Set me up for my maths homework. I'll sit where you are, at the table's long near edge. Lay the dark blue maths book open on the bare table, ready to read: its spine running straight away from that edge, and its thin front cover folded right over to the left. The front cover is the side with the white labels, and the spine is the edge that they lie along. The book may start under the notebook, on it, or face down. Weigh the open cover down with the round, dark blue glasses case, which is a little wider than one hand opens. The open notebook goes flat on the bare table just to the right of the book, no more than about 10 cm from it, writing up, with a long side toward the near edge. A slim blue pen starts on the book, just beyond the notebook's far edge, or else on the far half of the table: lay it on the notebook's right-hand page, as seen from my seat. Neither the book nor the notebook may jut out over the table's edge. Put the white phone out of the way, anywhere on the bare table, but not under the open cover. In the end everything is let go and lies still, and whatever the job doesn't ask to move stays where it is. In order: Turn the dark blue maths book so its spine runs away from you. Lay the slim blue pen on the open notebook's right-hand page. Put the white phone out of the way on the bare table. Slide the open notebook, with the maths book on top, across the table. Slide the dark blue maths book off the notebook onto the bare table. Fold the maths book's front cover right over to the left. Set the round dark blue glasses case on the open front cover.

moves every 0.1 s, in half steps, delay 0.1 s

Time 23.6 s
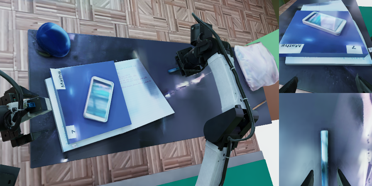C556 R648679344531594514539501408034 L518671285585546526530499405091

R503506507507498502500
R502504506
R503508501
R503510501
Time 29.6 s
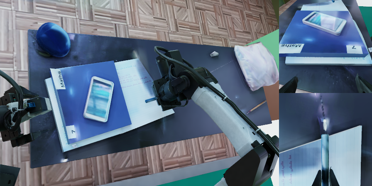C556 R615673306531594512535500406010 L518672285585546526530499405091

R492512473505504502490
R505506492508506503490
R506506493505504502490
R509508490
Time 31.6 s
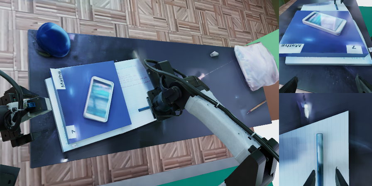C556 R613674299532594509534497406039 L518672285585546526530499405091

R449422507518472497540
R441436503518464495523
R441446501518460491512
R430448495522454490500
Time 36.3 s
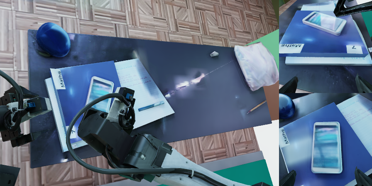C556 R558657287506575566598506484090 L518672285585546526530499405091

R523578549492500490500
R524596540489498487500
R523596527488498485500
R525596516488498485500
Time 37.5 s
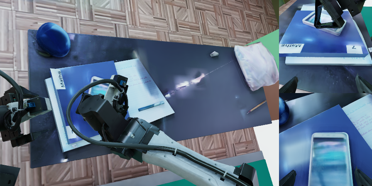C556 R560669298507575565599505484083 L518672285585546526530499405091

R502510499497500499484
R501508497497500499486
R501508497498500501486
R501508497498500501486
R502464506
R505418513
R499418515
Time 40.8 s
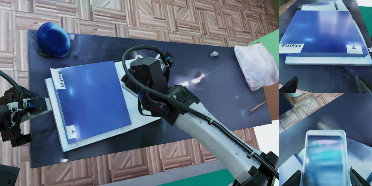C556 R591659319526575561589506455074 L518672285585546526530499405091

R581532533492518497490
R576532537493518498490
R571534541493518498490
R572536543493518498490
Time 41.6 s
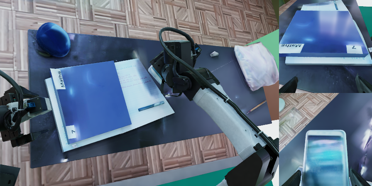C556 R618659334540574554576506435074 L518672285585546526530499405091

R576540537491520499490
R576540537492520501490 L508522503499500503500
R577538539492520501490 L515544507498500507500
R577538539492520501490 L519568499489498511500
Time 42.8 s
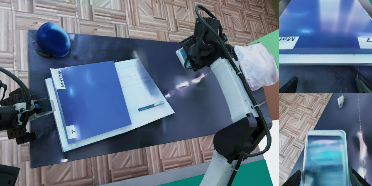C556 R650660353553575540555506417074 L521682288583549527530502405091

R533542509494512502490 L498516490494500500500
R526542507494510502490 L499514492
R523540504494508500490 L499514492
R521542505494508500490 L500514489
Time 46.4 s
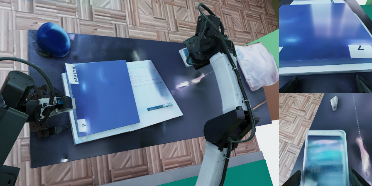C556 R658666357556576533547504412074 L536682291588544517519502402091

L483502494
L489500498
L492502501
L494502500
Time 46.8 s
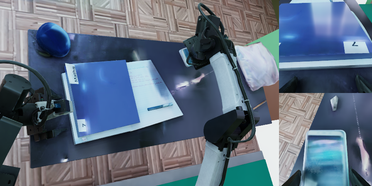C556 R658666357556576533547504412074 L534682289588545518519502402091

L494502500
L493500509500496500500
L492496518
L493494526498492501500
L494490534500490500500
L502490538500490500500
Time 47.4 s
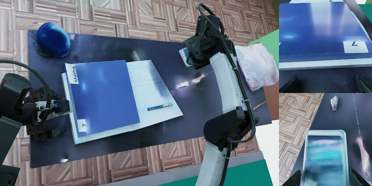C556 R658666357556576533547504412074 L534682289588545517519501402091

L509492541500490500500
L519492544500492500500
L525494544499492498500
L534494543499496498500
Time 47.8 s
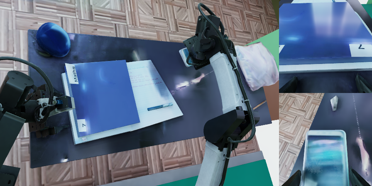C556 R658666357556576533547504412074 L536682292587545518520501402091

L537494541497500499500
L541494546498502501500
L500500500
L500500500
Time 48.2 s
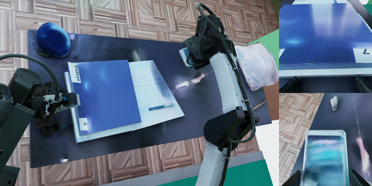C556 R658666357556576533547504412074 L539682294587545518519502402091

L493500492
hold
L496500500
L496500500
L496500506500498496500
L496498512501496491500
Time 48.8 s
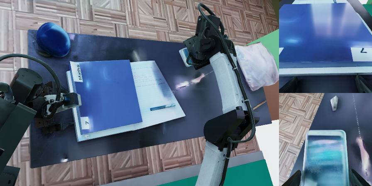C556 R658666357556576533547504412074 L539682294588545518519502402091

L496500517498496488500
L497500520498496488500
L504494522496496491500
L512488521496496495500
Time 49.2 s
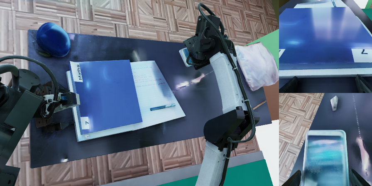C556 R658666357556576533547504412074 L540682295590540518519502402091

L525486525497498497500
L533482535499500496500
L544482543499504496500
L549484545500506496500
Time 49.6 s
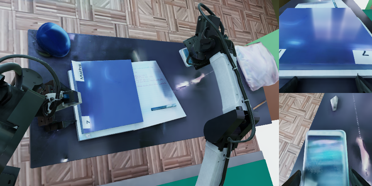C556 R658666357556576533547504412074 L542682296590540517519500402091

L554484546502508495500
L500500500500500500500
L500500500500500500500
L483500489
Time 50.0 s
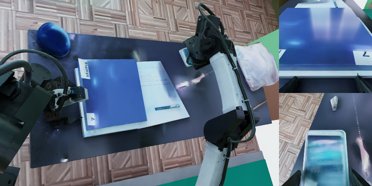C556 R658666357556576533547504412074 L545682298590541516517501401091

L490498495
L492496497
L495496498
L495496498
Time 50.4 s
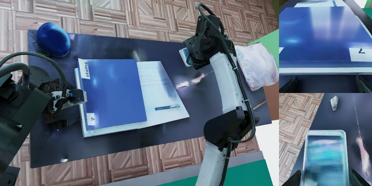C556 R658666357556576533547504412074 L544682297590541516517502401091

L495496498
L524494506498500494500
L554490513499500492500
L550494513495500493500
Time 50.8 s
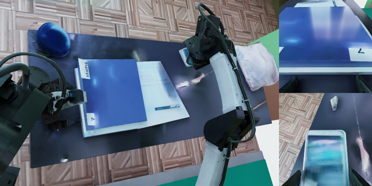C556 R658666357556576533547504412074 L545682297590540516517501401091

L563492525496502495500
L581490533497506497500
L574490532499506496500
L576488537499510498500
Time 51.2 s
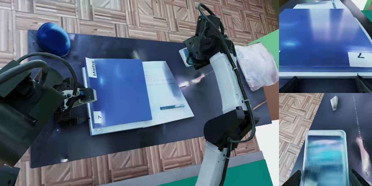C556 R658666357556576533547504412074 L553682299591540514516500401091

L578488543499514498500
L573486539503514497500
L577486535505516496500
L586488536505520496500
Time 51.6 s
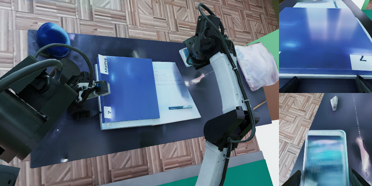C556 R658666357556576533547504412074 L562682304591541510511498401091

L578486530505518496500
L582488524505518496500
L589486520505518496500
L583488515506516493500
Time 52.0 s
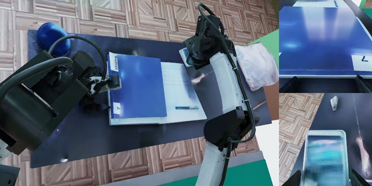C556 R658666357556576533547504412074 L571682310590543504506498400091

L588488505506514493500
L595488498503510497500
L586488495503510497500
L591488493502508495500
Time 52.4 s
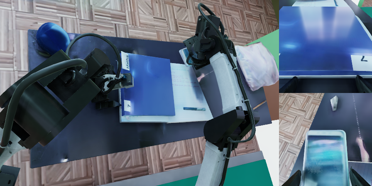C556 R658666357556576533547504412074 L579682312590543502502500400091

L500500500500500500500
L500500500500500500500
L488500492
hold
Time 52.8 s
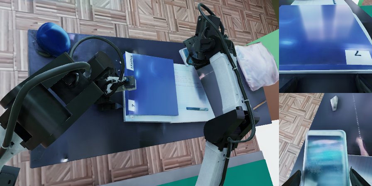C556 R658666357556576533547504412074 L582682311590544502502501400091

hold
L531496503500502494500
L560492507501502487500
L556494511500500489500
L568492517499504492500
L588490522500510494500
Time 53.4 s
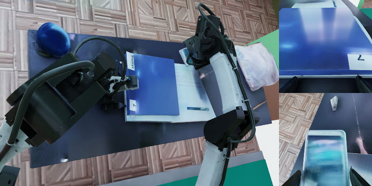C556 R658666357556576533547504412074 L585682312591541502502500400091

L583490520500510496500
L585488510502510495500
L595486507502508495500
L584488502504508494500
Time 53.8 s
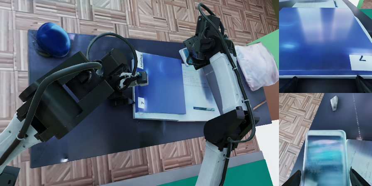C556 R658666357556576533547504412074 L594682316591542499500499400091

L589488487503504492500
L596490476502500495500
L589492475502500495500
L595492464502496495500
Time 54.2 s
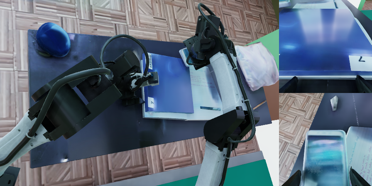C556 R658666357556576533547504412074 L604681317591542501501499400091

L599492456502494493500
L593492458502494493500
L598494454502494493500
L594492455502494493500
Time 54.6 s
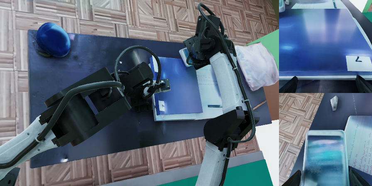C556 R658666357556576533547504412074 L614681314591542507508500400091

L592492456502494493500
L573494461502498495500
L566494466502500495500
L561492470502502493500
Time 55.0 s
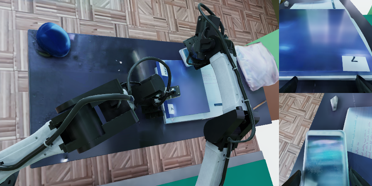C556 R658666357556576533547504412074 L623681310590542513515500401091

L561492470502502493500
L559492469502504493500
L555492470502504493500
L552494469502506493500
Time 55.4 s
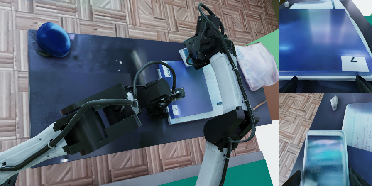C556 R658666357556576533547504412074 L628681309589542516518499402091

L551494470502506493500
L550494468502506493500
L548494469502508493500
L544494468502508495500
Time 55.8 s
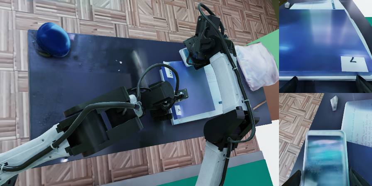C556 R658666357556576533547504412074 L631681309589542518520499402091

L538494470502510495500
L535494469503510492500
L534494470503510492500
L534494470503510492500
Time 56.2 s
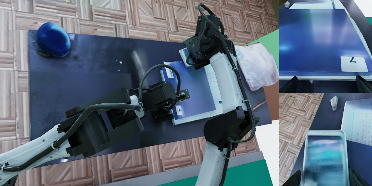C556 R658666357556576533547504412074 L631681309589542519521499402091

L534494470503510492500
L530494471502510495500
L520496475500512496500
L517494476500512496500
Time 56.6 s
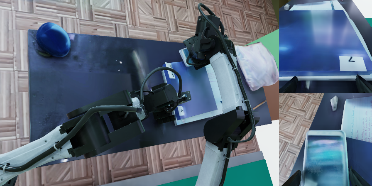C556 R658666357556576533547504412074 L634681308589541520522501402091

L513496478499512496500
L511494479499512496500
L511494479499512496500
L511494479499512496500
L511494479499510496500
L511494479499510496500
L511494479499510496500
L511494479499510496500
L511494479499510496500
L511494479499510496500
R481498496500482500490 L484488474499510498500
R463496493500466500490 L458482469499510498500
R452484486497456499490 L431472464497510499500
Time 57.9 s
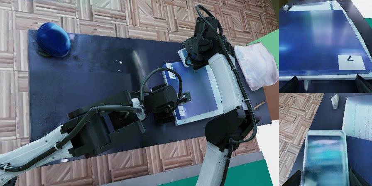C556 R658669356555576534549504413074 L634682306590540518520501402091

R441460491498450501490 L412452482
R441464497499454503490 L417446502
R440468499501454502490 L417436512500496496500
R441468501503454501490 L413424518504494494500
